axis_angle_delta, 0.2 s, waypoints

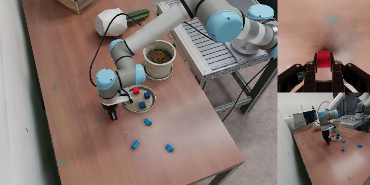R 799 131 28, -1 0 -100, -4 -100 0, 27. Camera 895 734 1153, -19 -51 -84, -93 36 0

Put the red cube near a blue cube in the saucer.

position: -2.6 -1.2 3.7; rotation: -0.12 -0.48 0.87 0.9; gripper: 0.1
